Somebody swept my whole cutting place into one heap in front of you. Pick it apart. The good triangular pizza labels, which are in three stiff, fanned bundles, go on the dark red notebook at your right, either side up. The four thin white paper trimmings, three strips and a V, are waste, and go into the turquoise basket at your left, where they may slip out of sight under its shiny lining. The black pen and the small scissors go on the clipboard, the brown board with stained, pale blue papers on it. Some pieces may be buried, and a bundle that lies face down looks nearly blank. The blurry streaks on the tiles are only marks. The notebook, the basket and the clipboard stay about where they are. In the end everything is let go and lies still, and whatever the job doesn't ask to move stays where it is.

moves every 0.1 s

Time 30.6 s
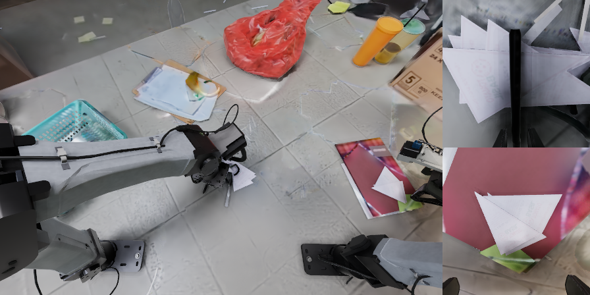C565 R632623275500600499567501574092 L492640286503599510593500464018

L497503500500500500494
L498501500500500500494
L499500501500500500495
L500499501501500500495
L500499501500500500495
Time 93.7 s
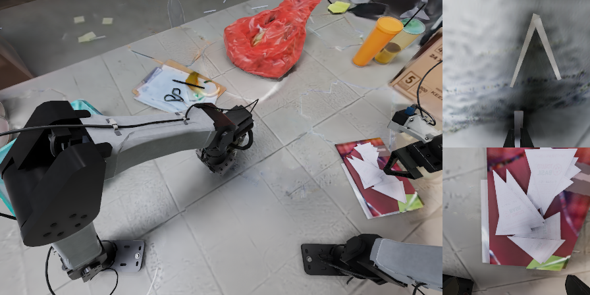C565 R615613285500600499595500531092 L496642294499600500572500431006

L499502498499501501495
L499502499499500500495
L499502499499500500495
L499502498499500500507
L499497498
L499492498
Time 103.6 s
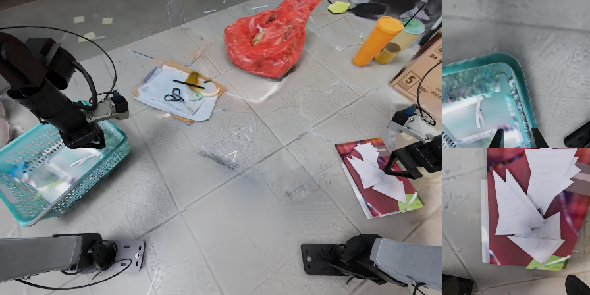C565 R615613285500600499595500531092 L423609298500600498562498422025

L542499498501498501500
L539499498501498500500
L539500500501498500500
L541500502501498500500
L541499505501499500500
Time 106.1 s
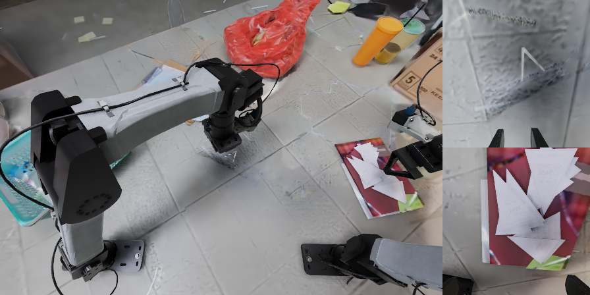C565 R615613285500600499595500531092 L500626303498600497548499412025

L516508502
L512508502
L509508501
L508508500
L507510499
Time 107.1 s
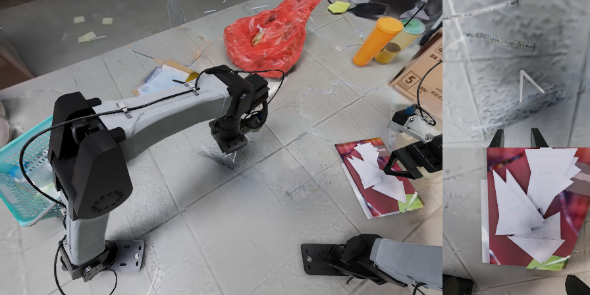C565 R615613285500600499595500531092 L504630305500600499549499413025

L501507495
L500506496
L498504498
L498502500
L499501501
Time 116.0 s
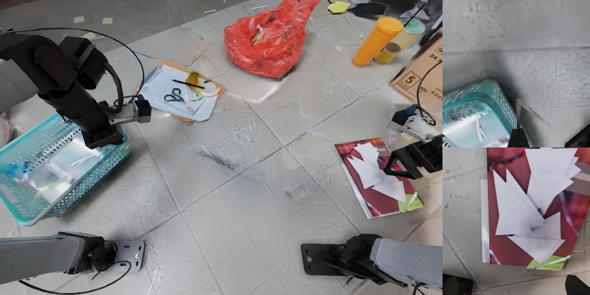C565 R615613285500600499595500531092 L432609298500600500550500414001

L459501497499504500500
L458501497499504500500
L459501496499504500500
L459501496499504500500
L459501496499504500500
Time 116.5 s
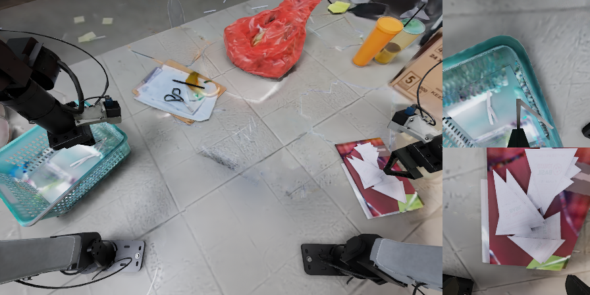C565 R615613285500600499595500531092 L414609298500600500550500414001

L460501496499504500500
L459502497499504500500
L457503499500504500500
L457503501499504500500
L459511503500504500500
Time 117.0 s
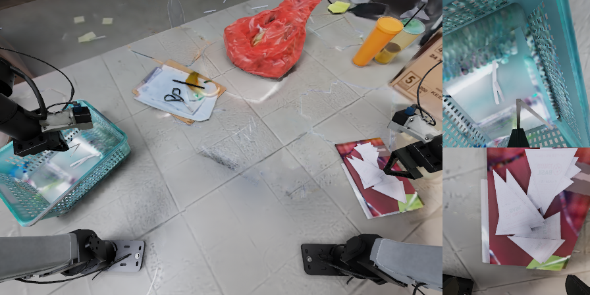C565 R615613285500600499595500531092 L398610294500600498550498413001

L460517505501504501500
L463521504500503500500
L474532500498503499500
L482542499498502499500
L488545497497502498500
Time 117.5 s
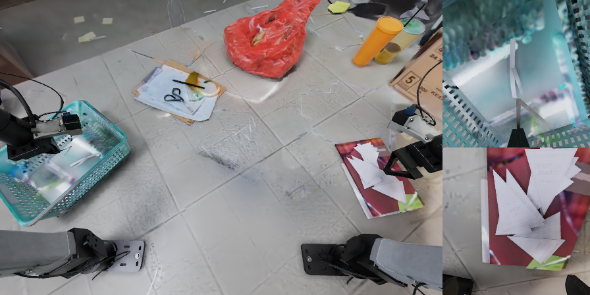C565 R615613285500600499595500531092 L386619296498600502548502412001

L493545496496501498500
L495545497497500498500
L498537497497500498500
L498528496497499498500
L498517497498499499525
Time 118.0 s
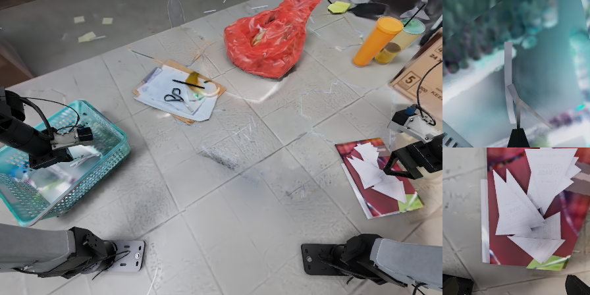C565 R615613285500600499595500531092 L385632295499600501547501412007

L498512498498499499525
L497509498498499499513
L497507499
L497494499
L497482499
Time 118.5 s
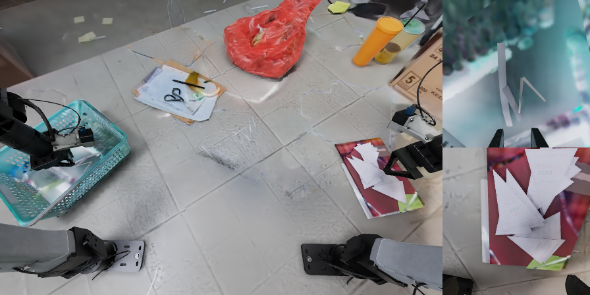C565 R615613285500600499595500531092 L386632294501600498546498411025

L495462503499499500517
L491447509503499502517
L490438511505499503540
L491437510505499503540
L491458510505499503533
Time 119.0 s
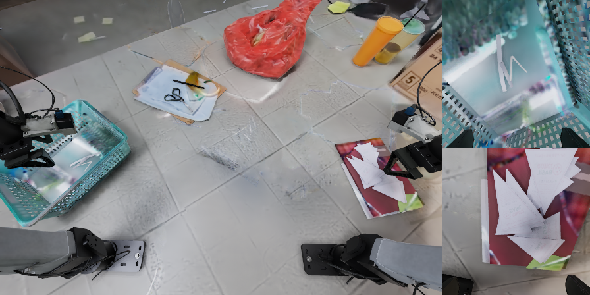C565 R615613285500600499595500531092 L386612294502600496546496412081

L491479509505499503515
L494493505502499502506
L495495504
L495495504
L495495504
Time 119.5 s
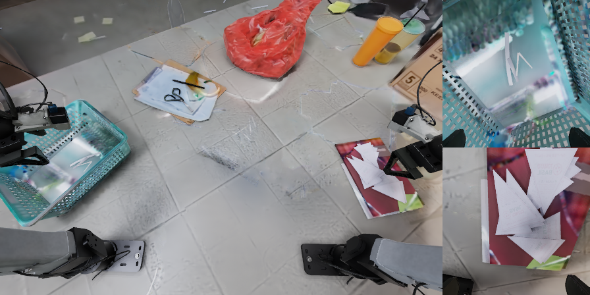C565 R615613285500600499595500531092 L385609295500600498546499411091

L495496503
L496499502
L498501501
L499501500
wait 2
L500502500
L500502500
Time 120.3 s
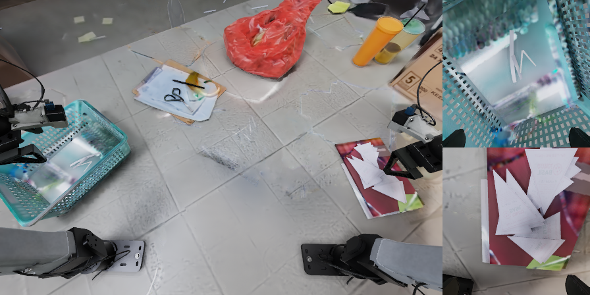C565 R615613285500600499595500531092 L384608295499600499547500412091

hold
hold
hold
hold
hold
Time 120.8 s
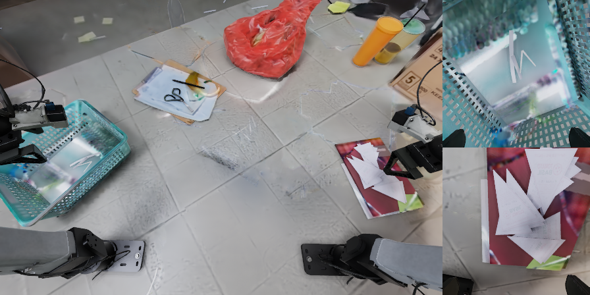C565 R615613285500600499595500531092 L384608295499600499547500412091

hold
hold
hold
hold
hold
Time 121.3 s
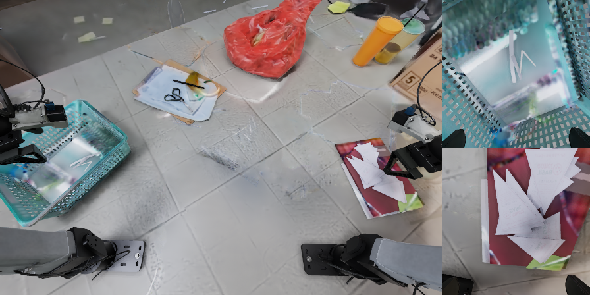C565 R615613285500600499595500531092 L384608295499600499547500412091

hold
hold
hold
hold
hold
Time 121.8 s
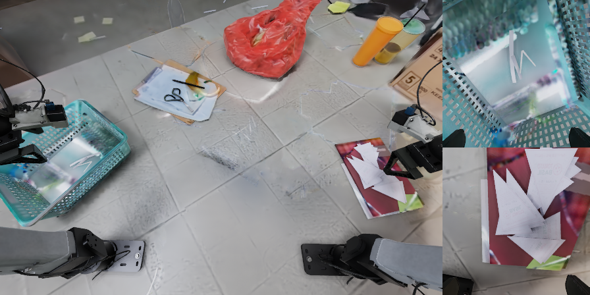C565 R615613285500600499595500531092 L384608295499600499547500412091

done
